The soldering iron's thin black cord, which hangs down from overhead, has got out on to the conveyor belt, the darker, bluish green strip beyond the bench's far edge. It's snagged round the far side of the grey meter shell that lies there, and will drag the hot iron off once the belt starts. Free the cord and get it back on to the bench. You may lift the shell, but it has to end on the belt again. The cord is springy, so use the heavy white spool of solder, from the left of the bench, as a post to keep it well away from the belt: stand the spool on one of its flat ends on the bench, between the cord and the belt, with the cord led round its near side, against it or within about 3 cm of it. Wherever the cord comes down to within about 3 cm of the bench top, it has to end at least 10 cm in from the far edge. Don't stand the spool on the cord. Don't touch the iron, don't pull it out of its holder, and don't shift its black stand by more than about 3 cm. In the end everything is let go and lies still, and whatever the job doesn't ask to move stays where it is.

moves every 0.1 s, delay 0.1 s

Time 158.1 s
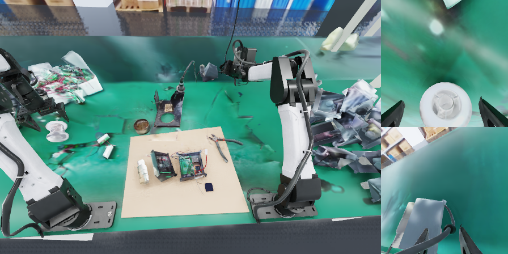C553 R548627445465543584588546513037 L367632345510598485587499550092

R499511508497502499500 L507511494495501497500
R499511507497502499500 L507511495495501497500
R500510507498502499500 L507509495496501498500
R501510506 L507510495496501498500
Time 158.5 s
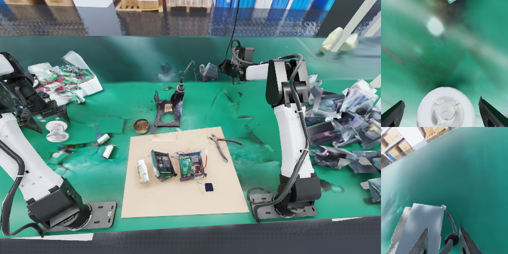C553 R546629449465543583588546513037 L367635345511598482587499550092

R501510506498502499500 L507510494495501498500
R502510504498502499500 L508510493495501497500
R502508502498502499500 L507508494496501497500
R502507500497502499500 L507505496497501498500
